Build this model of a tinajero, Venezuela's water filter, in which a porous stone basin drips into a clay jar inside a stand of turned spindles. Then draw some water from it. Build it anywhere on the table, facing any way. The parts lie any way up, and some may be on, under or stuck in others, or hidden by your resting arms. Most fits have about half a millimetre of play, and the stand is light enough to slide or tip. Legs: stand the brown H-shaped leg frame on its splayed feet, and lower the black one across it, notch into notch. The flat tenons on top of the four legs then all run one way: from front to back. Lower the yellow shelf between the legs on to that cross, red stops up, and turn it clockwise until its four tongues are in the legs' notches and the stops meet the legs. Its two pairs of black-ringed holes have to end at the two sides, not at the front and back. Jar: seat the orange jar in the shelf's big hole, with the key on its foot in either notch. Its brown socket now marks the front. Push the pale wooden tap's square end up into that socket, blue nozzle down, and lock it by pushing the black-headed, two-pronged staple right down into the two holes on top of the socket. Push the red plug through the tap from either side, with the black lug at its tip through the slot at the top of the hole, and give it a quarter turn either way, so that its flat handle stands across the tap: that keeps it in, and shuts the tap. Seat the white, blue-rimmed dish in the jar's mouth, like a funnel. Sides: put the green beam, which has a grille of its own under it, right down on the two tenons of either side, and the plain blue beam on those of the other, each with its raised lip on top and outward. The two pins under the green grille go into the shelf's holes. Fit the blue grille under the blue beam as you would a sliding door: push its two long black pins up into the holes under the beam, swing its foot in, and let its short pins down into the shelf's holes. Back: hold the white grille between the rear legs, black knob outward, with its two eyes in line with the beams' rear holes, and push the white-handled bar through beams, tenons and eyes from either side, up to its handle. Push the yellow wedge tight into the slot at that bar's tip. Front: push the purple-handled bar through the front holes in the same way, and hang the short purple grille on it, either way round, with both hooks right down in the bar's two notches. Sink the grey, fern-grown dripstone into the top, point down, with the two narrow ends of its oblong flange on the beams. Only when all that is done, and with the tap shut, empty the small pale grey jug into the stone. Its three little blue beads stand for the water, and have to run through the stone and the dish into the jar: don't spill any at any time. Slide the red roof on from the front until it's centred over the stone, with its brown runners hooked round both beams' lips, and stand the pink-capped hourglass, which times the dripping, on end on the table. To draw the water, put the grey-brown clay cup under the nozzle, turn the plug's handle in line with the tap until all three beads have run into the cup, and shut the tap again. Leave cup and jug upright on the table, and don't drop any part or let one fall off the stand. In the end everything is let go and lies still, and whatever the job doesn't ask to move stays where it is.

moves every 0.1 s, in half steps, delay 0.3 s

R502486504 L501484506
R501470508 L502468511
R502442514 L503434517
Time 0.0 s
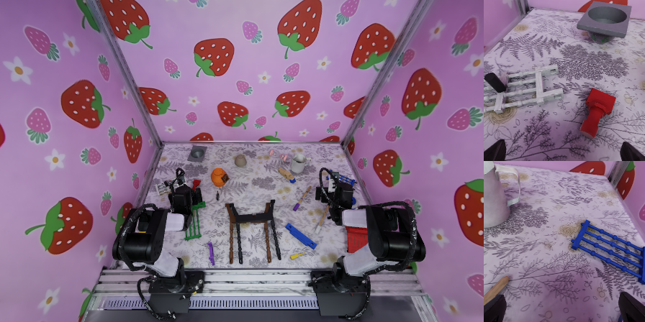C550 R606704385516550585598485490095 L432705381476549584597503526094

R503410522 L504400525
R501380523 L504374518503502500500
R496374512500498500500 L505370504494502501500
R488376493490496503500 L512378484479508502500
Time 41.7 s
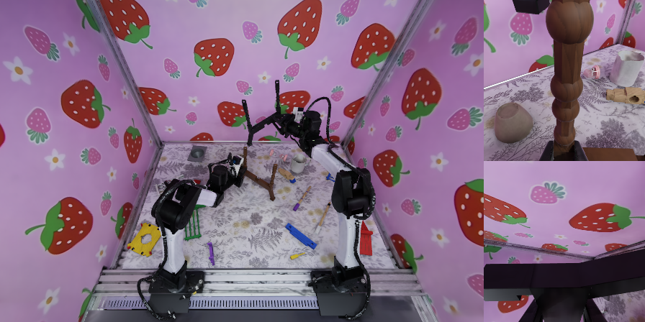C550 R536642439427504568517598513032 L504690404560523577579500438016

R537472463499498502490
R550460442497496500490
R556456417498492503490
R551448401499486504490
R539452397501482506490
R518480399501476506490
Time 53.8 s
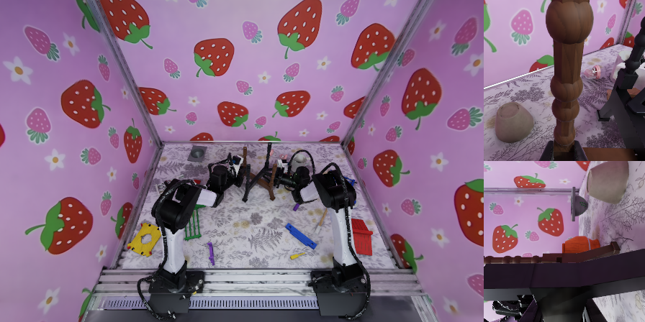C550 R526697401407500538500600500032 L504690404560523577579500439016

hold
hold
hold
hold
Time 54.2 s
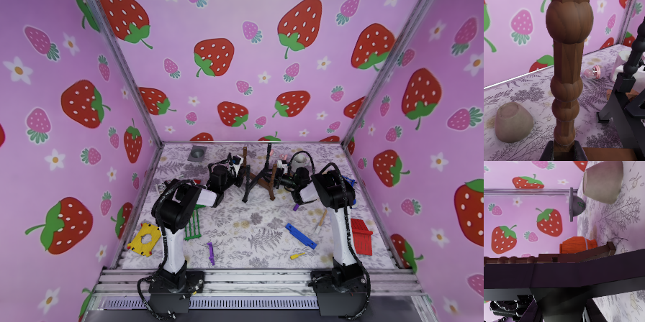C550 R526698402408500538500600500032 L504690404560523577579500439016

R500502500
R501508498
R500514500
R498516499
R498510499
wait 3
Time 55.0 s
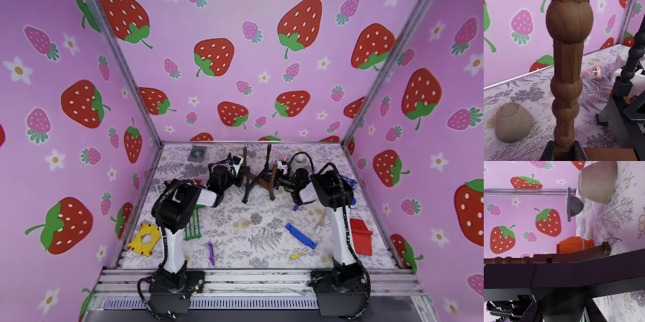C550 R526700401408500538500600500032 L504690404560523577579500439016

R501498498
hold
R501498498500500500519
R501500498500500500519
R501500498498500499517
R501510498494500498500
R502514497492500497500
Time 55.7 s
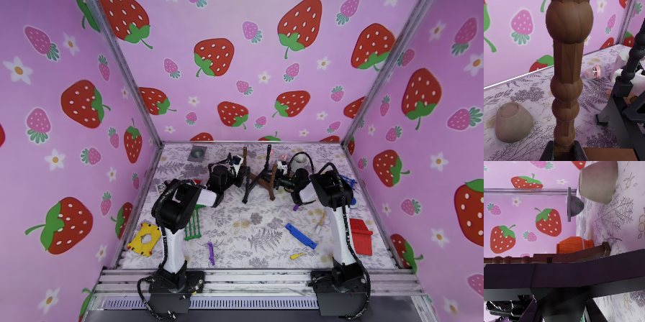C550 R526698402408498538499600503049 L504690404560523577579500439016

R502514497492500497500
R502514497492500497500
R502514497492500497500
R502512497492500497500
R501510496
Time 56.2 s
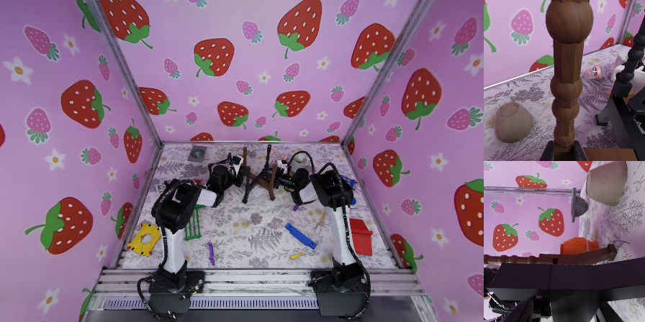C550 R526698402408498538499600503050 L504690404560523577579500439016

R501506496
hold
R500496500
R500492500
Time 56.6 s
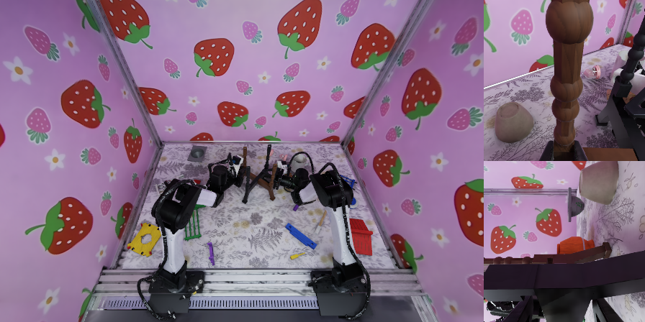C550 R526700401408500538500600499050 L504690404560523577579500439016

R500492500
R500492500
R500496500
R500498500
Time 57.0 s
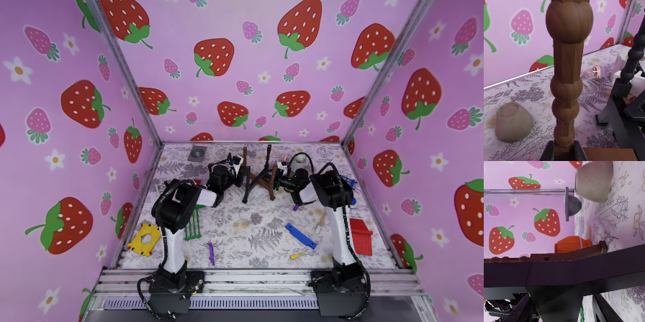C550 R526700401408501538500600499050 L504690404560523577579500439016

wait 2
L499500502
L498500499500500500519
L500500500500500500519
L497500500500500500517
hold
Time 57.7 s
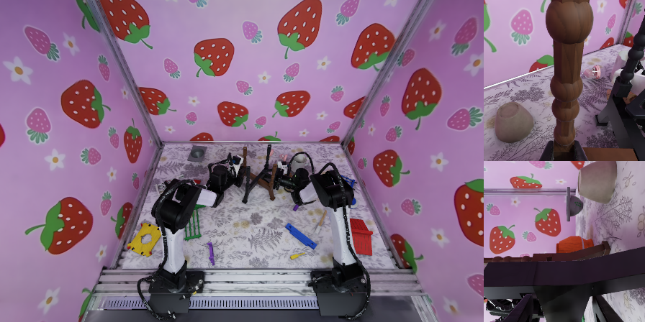C550 R526700401408500538500600499050 L504690404560523577579500439017

L498504499
L498504499
L498504499
L498504499
L498504499
L501504498
L501504498
L501504498
L501504498
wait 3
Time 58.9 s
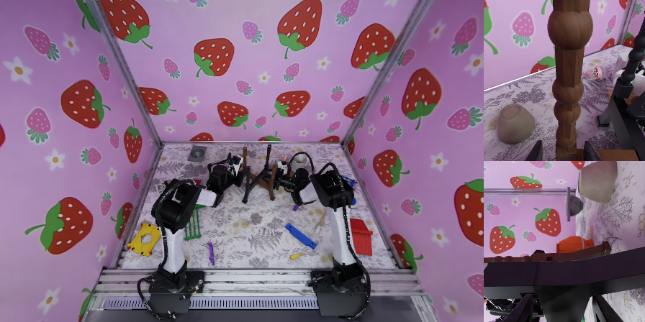C550 R526700401408500538500600500050 L503690405559522577579501439034

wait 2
R516502495 L492496487
R533502489 L482494474
R544502478 L468486459500500500522
R552498476 L458470452503500500522
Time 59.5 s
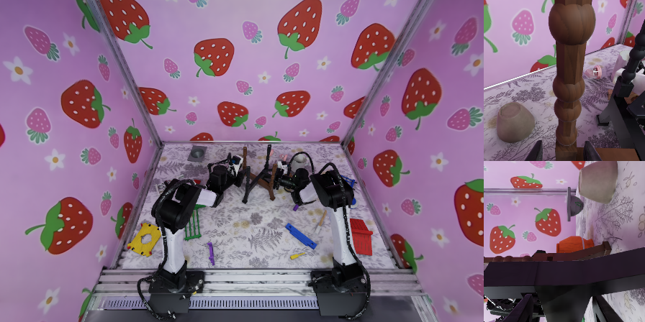C550 R526700401408500538500600500050 L503691405559523577579501439034

R549492471500500500500 L447452454503498502512
R539488464498498496500 L436450455501496506500
R525486469 L446466465500496507500
R527486477499498494500 L439490468495494514500
